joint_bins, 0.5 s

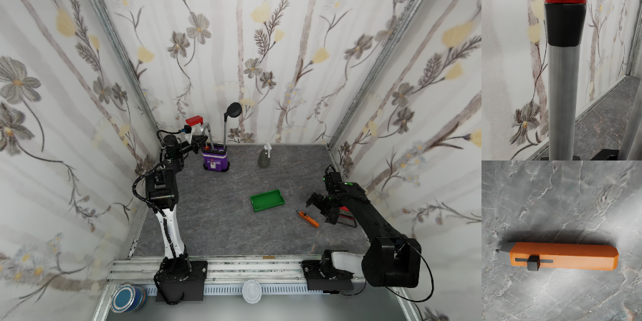R joints -2 73 53 -64 -5 41, 214 -294 108, 8 10 -99, -67 -73 -13, 96. L joints 9 129 90 42 62 -5, 581 251 237, 60 -80 1, -80 -60 2, 12. Camera -112 73 897, 63 -2 -78, -1 -100 1

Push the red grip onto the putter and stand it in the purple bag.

128 128 128 128 128 128 255 128 135 122 141 128 129 0
